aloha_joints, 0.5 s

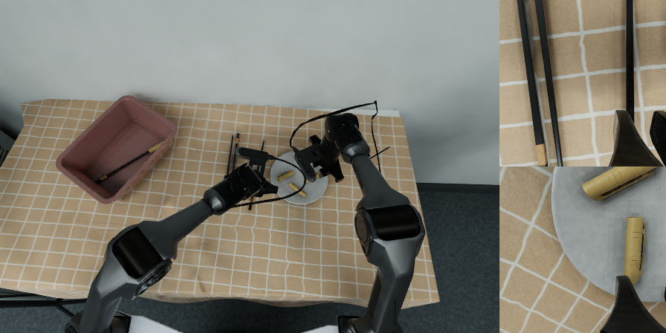R joints 7 125 -100 0 72 -107, 423 -241 54, -4 0 -100, 90 43 -3, 31. L joints -45 128 -103 13 53 -41, 378 -46 44, 32 -8 -95, -22 -97 1, 21. Camera 66 -38 874, 41 0 -91, 0 -100 0
[-0.780, 2.237, -1.790, 0.220, 0.923, -0.715, 0.21, 0.119, 2.179, -1.742, 0.002, 1.259, -1.875, 0.31]

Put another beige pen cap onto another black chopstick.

[-0.791, 2.257, -1.834, 0.250, 0.952, -0.768, 0.22, 0.119, 2.179, -1.742, 0.002, 1.259, -1.875, 0.30]
